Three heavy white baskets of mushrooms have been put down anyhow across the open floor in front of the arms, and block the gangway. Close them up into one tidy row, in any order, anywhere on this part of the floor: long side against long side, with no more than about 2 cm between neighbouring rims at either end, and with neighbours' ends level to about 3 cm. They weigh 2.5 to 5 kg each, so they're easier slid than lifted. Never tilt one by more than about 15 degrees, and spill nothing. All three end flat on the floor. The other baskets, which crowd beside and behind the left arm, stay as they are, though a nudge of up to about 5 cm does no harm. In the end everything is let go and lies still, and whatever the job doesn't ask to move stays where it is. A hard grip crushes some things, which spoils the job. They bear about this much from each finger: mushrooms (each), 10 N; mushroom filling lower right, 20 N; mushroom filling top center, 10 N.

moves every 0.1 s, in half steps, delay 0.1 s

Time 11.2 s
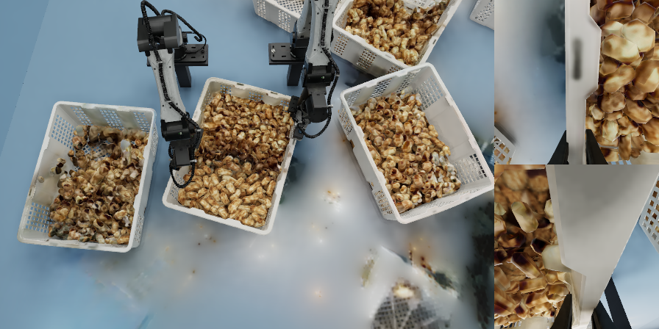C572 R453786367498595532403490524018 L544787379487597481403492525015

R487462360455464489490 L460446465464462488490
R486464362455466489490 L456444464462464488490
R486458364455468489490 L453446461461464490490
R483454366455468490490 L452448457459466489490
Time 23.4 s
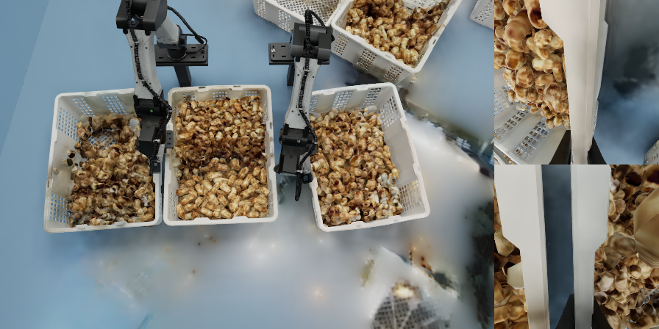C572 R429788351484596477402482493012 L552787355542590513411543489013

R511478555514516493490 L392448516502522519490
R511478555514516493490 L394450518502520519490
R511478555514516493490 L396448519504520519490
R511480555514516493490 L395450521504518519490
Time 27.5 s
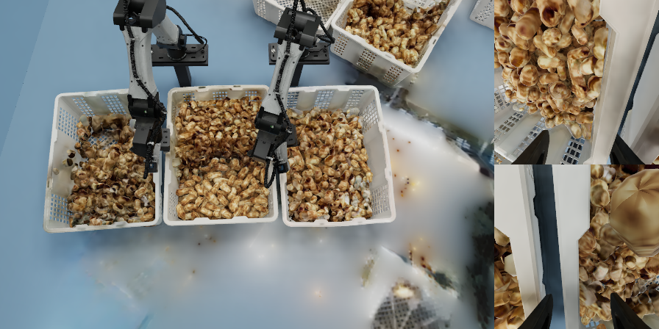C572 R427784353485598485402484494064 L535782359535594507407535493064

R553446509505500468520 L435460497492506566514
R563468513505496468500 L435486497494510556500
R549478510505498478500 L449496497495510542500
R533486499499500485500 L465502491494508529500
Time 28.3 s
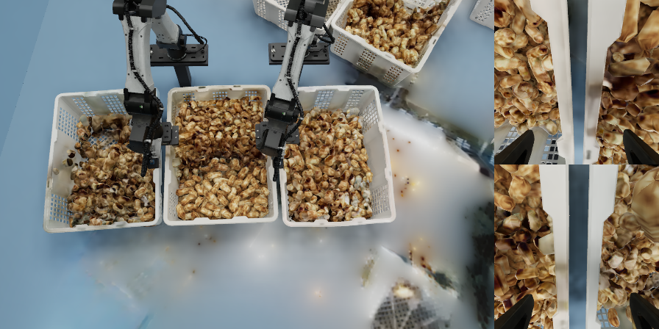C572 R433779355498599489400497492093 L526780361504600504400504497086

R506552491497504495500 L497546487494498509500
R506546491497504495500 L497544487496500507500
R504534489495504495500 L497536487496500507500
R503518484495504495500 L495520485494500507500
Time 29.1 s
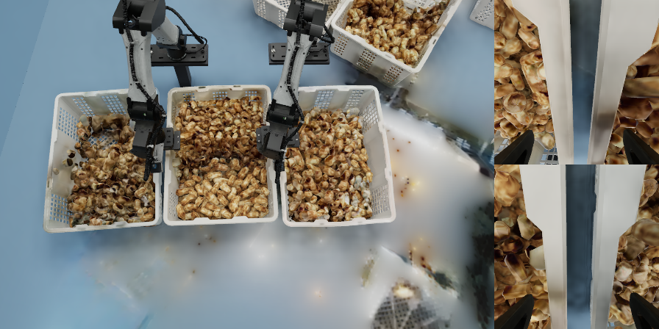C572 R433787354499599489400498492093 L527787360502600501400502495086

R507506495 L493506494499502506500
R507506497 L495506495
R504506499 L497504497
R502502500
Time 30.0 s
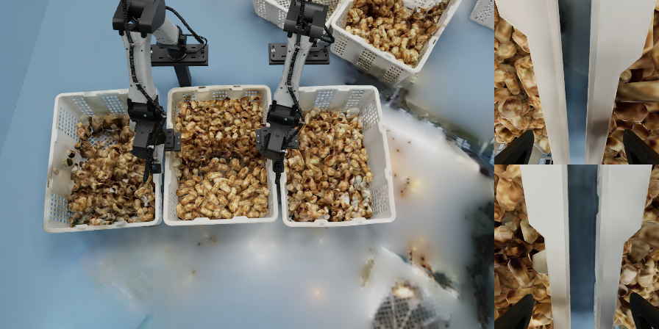C572 R434788354501599488400500494093 L526788359500600500400500496086

R518500502500500502460 L488500499500498500460
R516500501500500502460 L488500499500498500460
R513498499500498502460 L488500499500500500460
R511496498500498500460 L492498498500498500460
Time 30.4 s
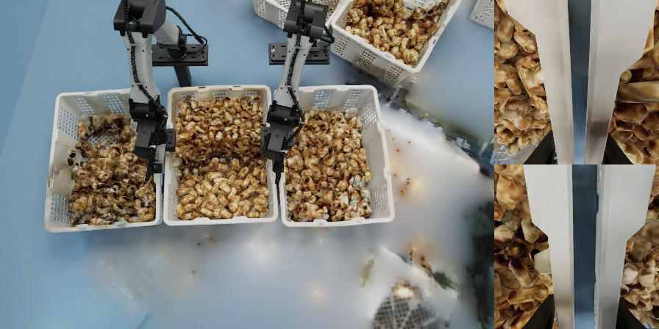C572 R435788354501599488400500495042 L525788359498600500400498496037

R502492498500500502468 L502500500501500494469
R500500500500500500500 L500500500500500500500
R500500500
R500498502500500500514 L500500500500500500514
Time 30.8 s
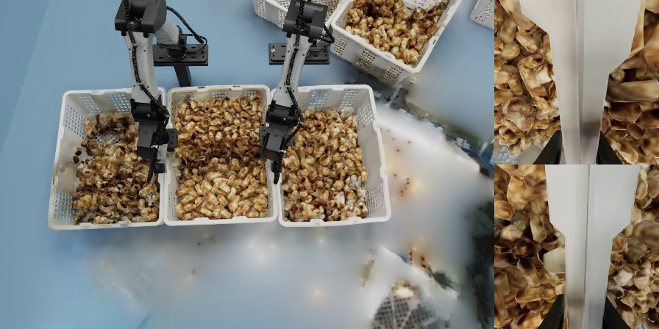C572 R436788354502599488400501494033 L524788359497600500400497496032

R502496502
R500496502 L500500500500500500496
R500496500500500500487 L500500500500500500487
R500496500500500500487 L500500500500500500494
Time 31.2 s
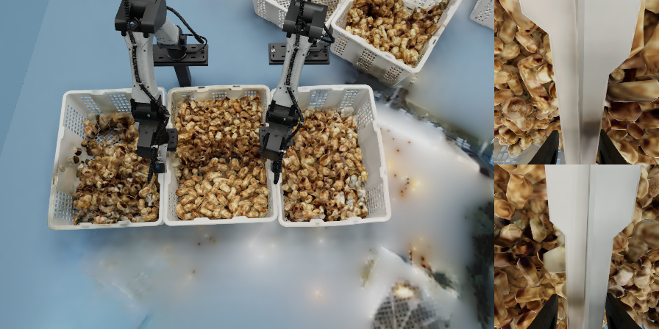C572 R436788354502599488400501494043 L524788359497600500400497496035

R500496500500500500492
R500496500
R500496500
R500496500500500500534 L500500500500500500534
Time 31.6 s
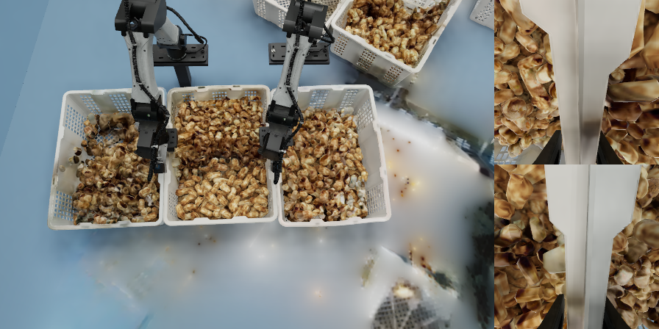C572 R436788354502599488400501494033 L524788359497600500400497496032

R500496498500500500534 L500500500500500500534
R500496498498500500519 L500500500500500500519
R500496498
R500496498
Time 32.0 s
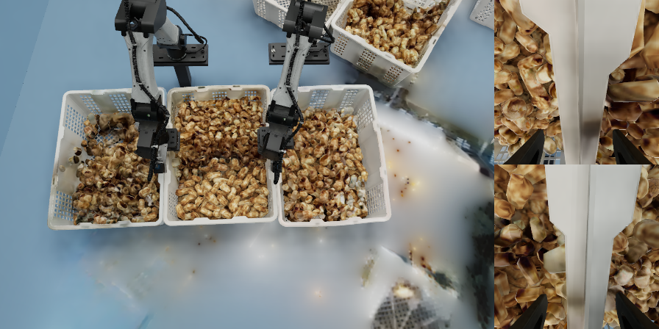C572 R436788354502599488400501494066 L524788359497600500400497496066

R500496498
R500468502 L500474500
R497442505 L502446500
R499394516 L504398509
R499358522 L507350516
R502354529 L506330520
R504370538 L507338532
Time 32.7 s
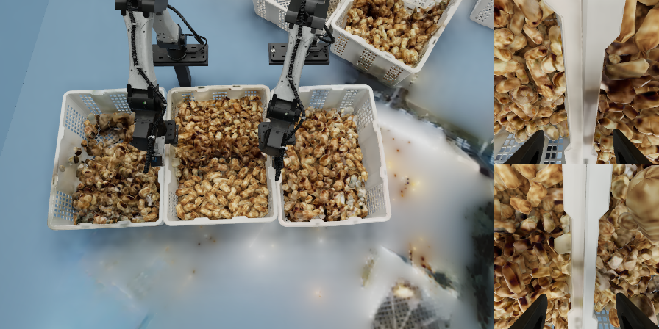C572 R436774356502599485400501494066 L525779360497600501400497496066

R505412544510498500500 L511384545
R505442542512498501500 L510418547507500497500
R502466529510500500500 L507444532506500499500
R501476516 L503454517
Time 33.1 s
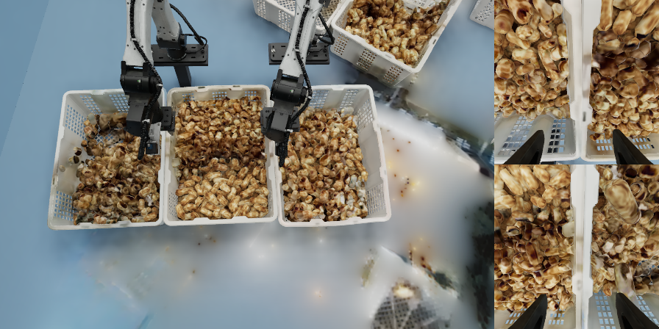C572 R437761360502599486400501494066 L526765365497600501400497496066

R499478506 L501456504
R498478500 L500456500
R499476496 L498456498494500501500
R497478495 L499456496494500501500
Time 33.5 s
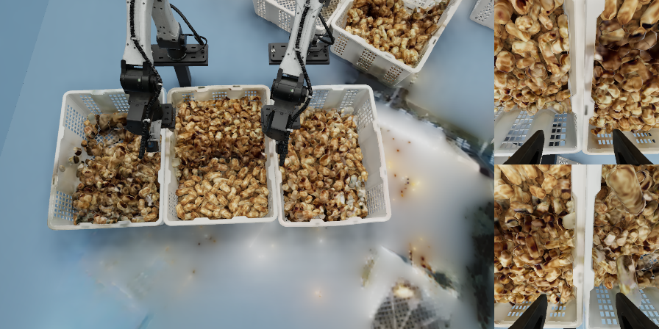C572 R437761362502599490400502494066 L526764366498600504400498496066

R497480493 L499462496494500501500
R498488498 L500478500
R500496500 L501494504
L501502504
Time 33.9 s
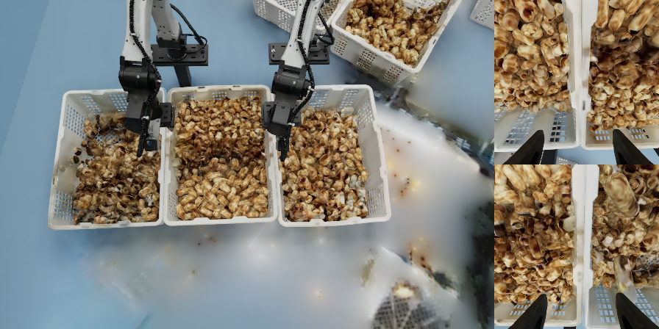C572 R437758361502599488400502494066 L526759366497600500400497496066

hold
hold
L498504498
L498504498
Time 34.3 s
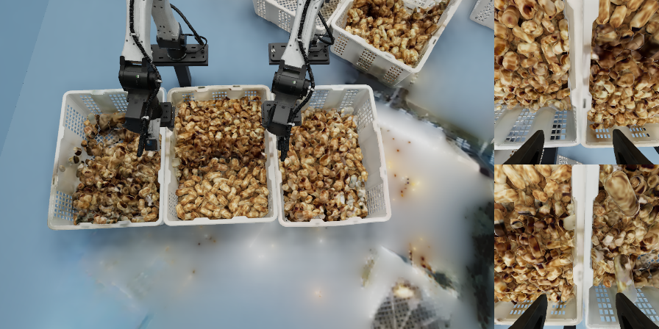C572 R437758361502599488400502494066 L526759366497600501400497496066

hold
hold
hold
hold
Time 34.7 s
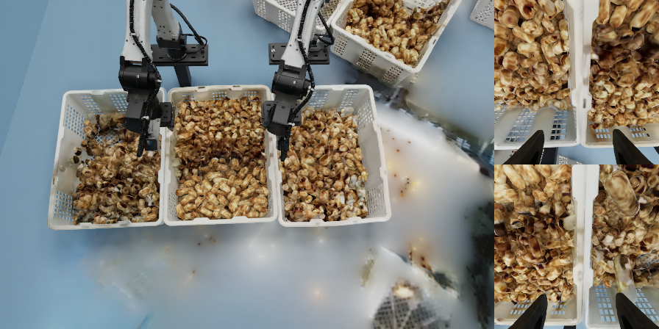C572 R437758361502599488400502495066 L526759366497600501400497496066

L500504498
L500502498
L500502498
hold
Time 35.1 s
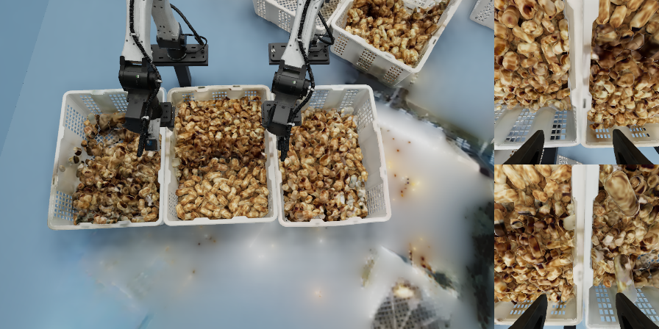C572 R437758361502599488400502495066 L526759366497600501400497496066

hold
hold
hold
hold
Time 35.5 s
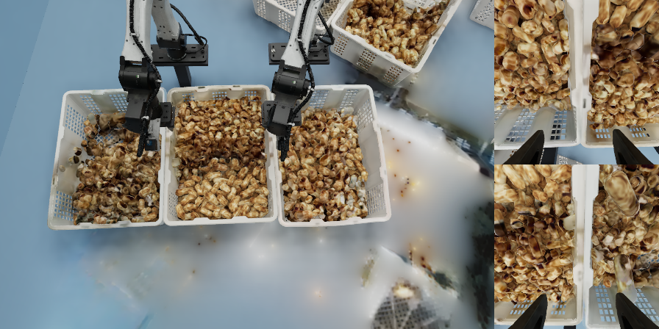C572 R437758361502599488400502495066 L526759366497600501400497496066

done
